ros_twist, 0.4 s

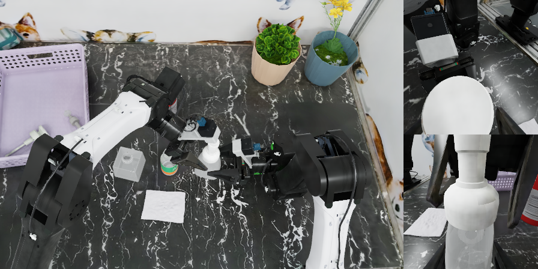R 324 -100 56, 1 100 -3, 100 -1 1, 52. L 323 -85 115, -38 -76 -53, -90 44 2, 68. Camera -4 2 858, 45 -9 -89, -5 -100 7

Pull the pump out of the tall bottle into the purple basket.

right_twist: {linear: {x: 0.000, y: 0.000, z: 0.000}, angular: {x: 0.00, y: 0.00, z: 0.00}}
right_gripper: {position: 0.012}
left_twist: {linear: {x: -0.002, y: -0.002, z: 0.000}, angular: {x: 0.00, y: 0.00, z: 0.00}}
left_gripper: {position: 0.069}
